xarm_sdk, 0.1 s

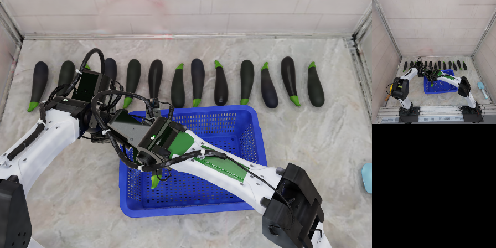R 297 80 127, 39 6 -92, -9 100 2, 38. L 356 164 99, 23 -35 -91, -5 93 -37, 13. Camera 0 7 883, 43 0 -90, -1 -100 0
right.set_servo_cartesian([297.4, 80.5, 126.6, 178.7, 23.0, -175.1])
right.set_gripper_position(350)
left.set_servo_cartesian([356.0, 164.1, 98.5, -157.8, 11.3, -172.1])
left.set_gripper_position(120)

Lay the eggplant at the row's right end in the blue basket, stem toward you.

right.set_servo_cartesian([299.8, 85.5, 82.9, 179.9, 24.3, -177.1])
right.set_gripper_position(293)
left.set_servo_cartesian([355.9, 164.3, 98.7, -157.8, 11.3, -172.1])
left.set_gripper_position(64)
